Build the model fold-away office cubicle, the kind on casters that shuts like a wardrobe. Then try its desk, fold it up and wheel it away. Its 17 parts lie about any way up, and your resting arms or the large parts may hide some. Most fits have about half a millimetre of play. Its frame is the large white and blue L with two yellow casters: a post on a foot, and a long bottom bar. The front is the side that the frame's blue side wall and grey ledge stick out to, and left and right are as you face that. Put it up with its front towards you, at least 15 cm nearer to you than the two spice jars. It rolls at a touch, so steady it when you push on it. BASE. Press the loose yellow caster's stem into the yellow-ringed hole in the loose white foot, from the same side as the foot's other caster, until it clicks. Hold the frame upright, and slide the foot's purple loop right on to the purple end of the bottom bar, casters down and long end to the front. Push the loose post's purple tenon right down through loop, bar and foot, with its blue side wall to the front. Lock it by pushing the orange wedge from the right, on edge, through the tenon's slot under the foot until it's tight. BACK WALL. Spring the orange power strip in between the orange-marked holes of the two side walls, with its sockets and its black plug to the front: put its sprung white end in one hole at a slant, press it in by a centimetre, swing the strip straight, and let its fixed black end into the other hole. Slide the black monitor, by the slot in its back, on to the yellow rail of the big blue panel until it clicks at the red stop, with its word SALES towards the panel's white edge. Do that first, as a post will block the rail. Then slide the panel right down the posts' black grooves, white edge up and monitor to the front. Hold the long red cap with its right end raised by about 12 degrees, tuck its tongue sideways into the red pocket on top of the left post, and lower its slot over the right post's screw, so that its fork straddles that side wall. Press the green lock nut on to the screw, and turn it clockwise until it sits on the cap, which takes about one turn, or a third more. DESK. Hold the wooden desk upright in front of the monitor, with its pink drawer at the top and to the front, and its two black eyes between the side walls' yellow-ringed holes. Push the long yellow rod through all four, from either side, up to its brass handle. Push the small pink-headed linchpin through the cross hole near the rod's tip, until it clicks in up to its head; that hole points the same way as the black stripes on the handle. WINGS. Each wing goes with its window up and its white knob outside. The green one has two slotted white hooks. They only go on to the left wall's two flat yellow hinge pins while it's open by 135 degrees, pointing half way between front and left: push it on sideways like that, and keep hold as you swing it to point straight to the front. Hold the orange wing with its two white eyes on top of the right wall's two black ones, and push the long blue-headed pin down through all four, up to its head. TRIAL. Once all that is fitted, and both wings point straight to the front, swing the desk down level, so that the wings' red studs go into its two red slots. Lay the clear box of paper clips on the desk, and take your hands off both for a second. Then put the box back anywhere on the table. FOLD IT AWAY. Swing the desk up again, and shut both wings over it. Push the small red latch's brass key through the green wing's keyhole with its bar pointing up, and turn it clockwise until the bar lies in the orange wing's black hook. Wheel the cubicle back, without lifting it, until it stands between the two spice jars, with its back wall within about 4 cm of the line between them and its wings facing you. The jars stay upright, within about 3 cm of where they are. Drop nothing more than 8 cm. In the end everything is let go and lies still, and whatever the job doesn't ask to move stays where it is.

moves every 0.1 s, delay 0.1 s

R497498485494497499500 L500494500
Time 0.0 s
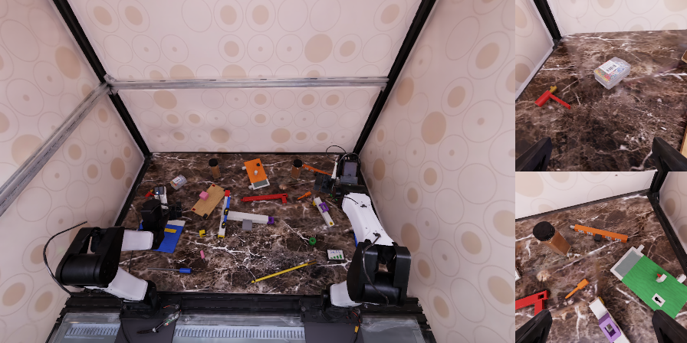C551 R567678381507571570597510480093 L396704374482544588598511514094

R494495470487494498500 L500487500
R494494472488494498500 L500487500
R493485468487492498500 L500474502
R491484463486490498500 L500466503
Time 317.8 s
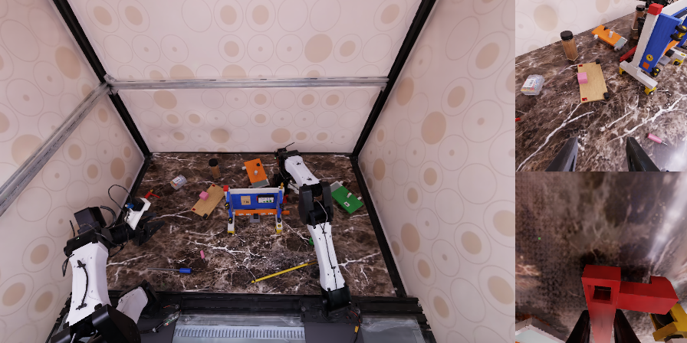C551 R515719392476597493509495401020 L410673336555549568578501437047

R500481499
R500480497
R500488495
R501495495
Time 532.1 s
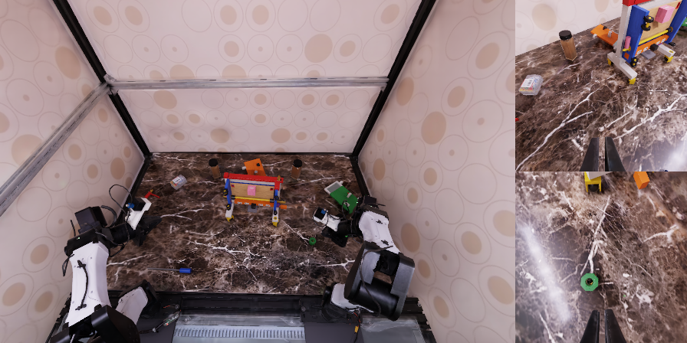C551 R558703337454585525545499589004 L410673336555549567577500436008

R499511486497496497500
R499509488496498499500
R499509488495499499500
R498509488495500500500
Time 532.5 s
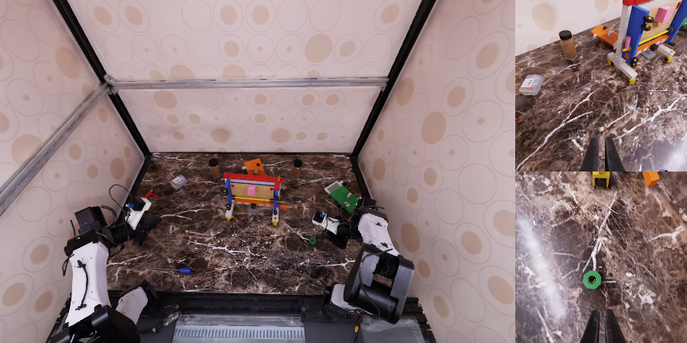C551 R558704337455586525542496591004 L410673336555549567577500437008

R498509488495500500500
R498507490495500500500
R499504493496500500500
R499502495
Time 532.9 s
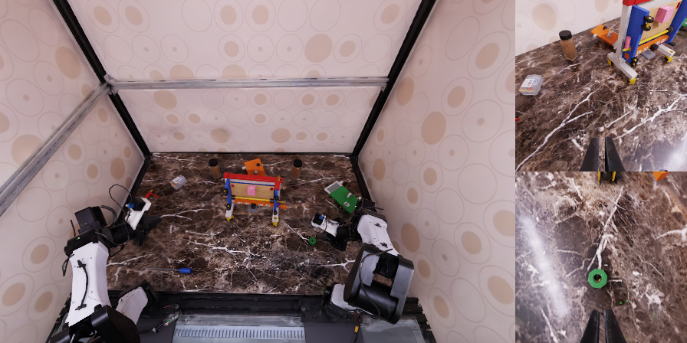C551 R558706335455587523542498591004 L410673336555549567577500437008

R499501496
R499501497
R499501498
hold
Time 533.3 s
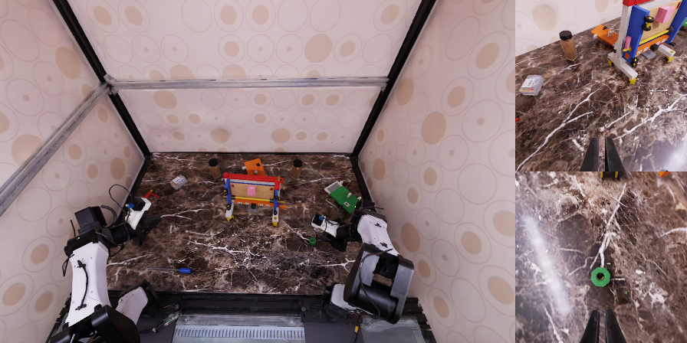C551 R558706334455587521542499591004 L410673336555549567577500437008

hold
hold
hold
hold
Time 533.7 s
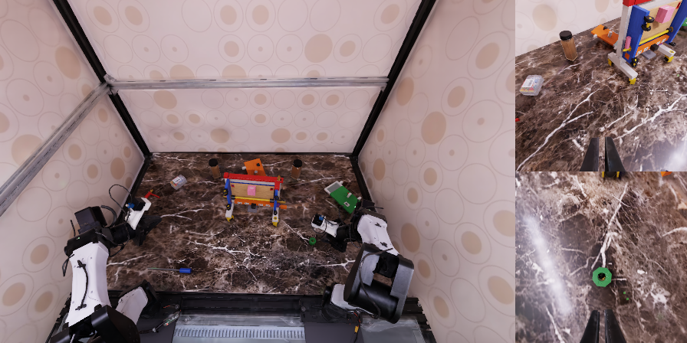C551 R558706334455587521542500591004 L410673336555549567577500437008

hold
hold
R500500501501500500540
R500499501501500500540
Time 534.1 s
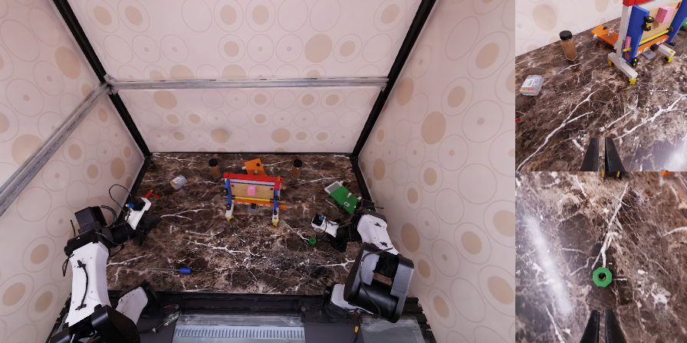C551 R558706334455587520542500591022 L410673336555549567577500437008

R500499501501500500522
hold
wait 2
R495510503501505500500
R490519504501508500500
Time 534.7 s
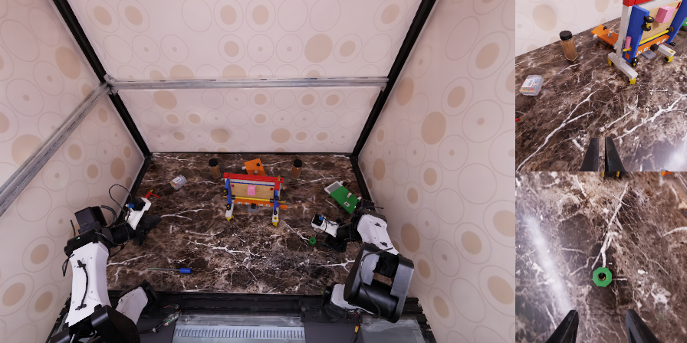C551 R558707334455587521542500591044 L410673336555549567577500437008

R488522505501510500500
R490517511503508500500
R494512516504507499500
R496510516504505499500
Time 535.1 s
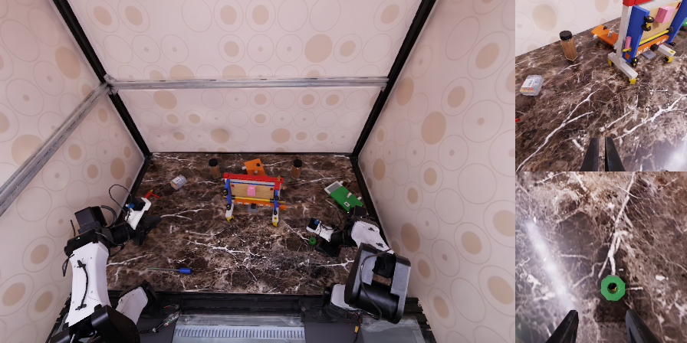C551 R554714333455587523549502587044 L410673336555549568577500437008

R495509513503503499500
R496508509
R496508508
R496508507
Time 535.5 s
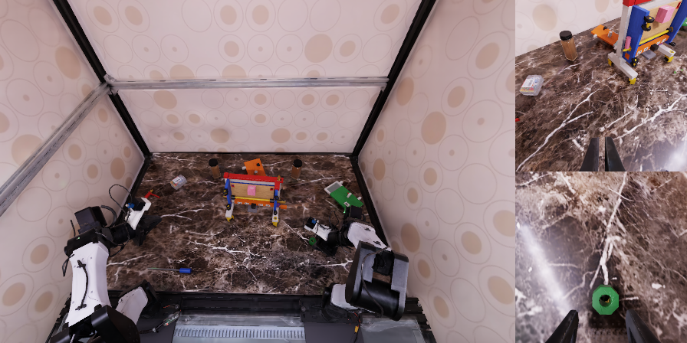C551 R553716335456586525550500586044 L410673336555549568577500437008

R496509506
R495509506
R497506505
R498504505
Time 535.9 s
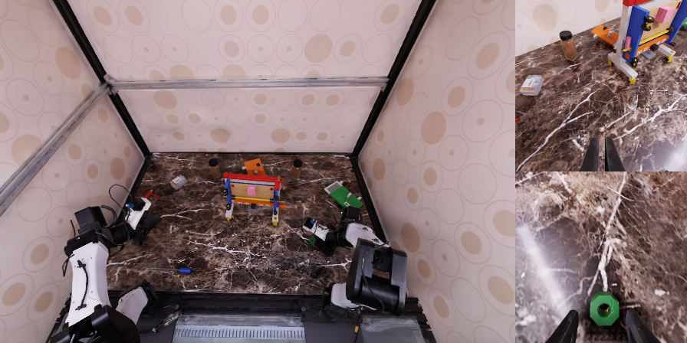C551 R551718336456586525550500586044 L410673336555549568577500437008

R499502504
R499502503
R499502502
R499502502
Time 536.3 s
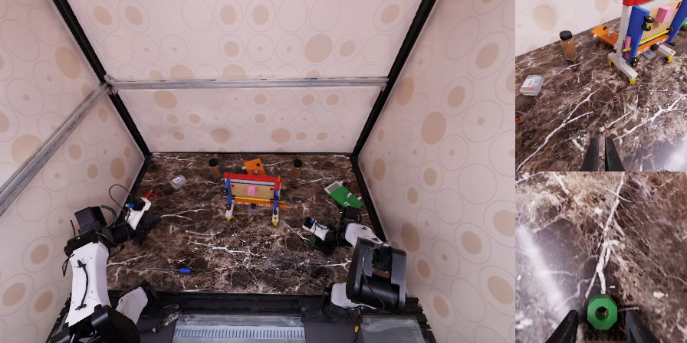C551 R551718337456586526551500586044 L410673336555549568577500437008

R499502501
R500502501
hold
R500501500500500500460
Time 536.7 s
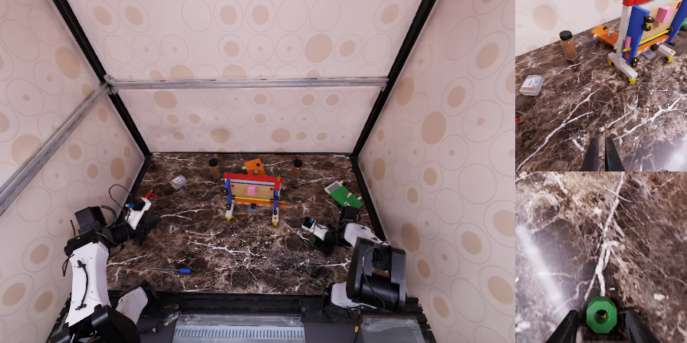C551 R551719337457586526551500586044 L410673336555549568577500437008

R500500500500500500460
R500500500500500500477
R500500500500500500477
R500499500500500500477
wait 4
R500492501
R500484501
R500477501
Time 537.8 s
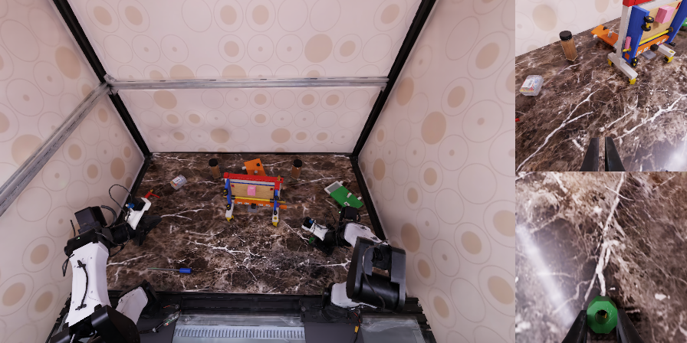C551 R551719336457587525551501586025 L410673336555549568577500437008

R501471503
R501478502
R500487499
R499493498
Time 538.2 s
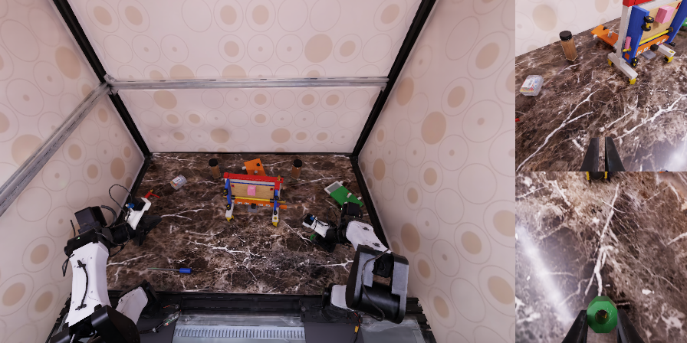C551 R551713337457586526551499586025 L410673336555549568577500437008

R500494500
R500494502
R501494503
R501495503
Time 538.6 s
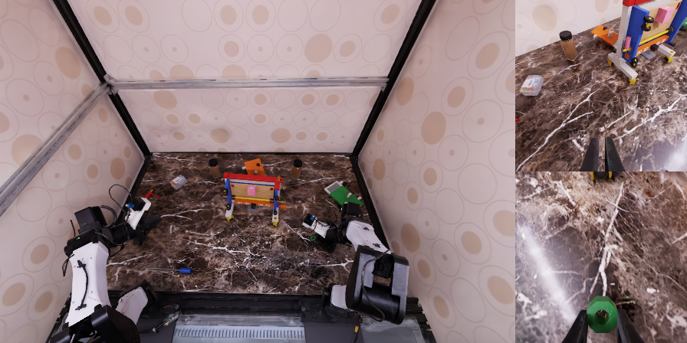C551 R551712336457587525551501586025 L410673336555549568577500437008

R500497502
hold
hold
hold
R497486505500502499490 L508499508500505500530
